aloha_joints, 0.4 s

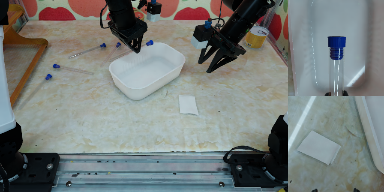R joints 10 96 70 -69 -30 -107, 257 -174 122, -15 47 -87, 91 41 7, 38. L joints -39 110 93 -59 5 11, 319 29 134, 15 -23 -96, -78 -63 3, 13. Camera -198 2 483, 68 0 -74, 0 -100 0
[-0.680, 1.924, 1.625, -1.021, 0.095, 0.199, 0.13, 0.175, 1.678, 1.230, -1.211, -0.517, -1.871, 0.39]

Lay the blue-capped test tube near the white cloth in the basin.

[-0.752, 2.102, 1.754, -0.978, 0.037, 0.104, 0.00, 0.080, 1.603, 1.165, -1.272, -0.472, -1.863, 0.40]
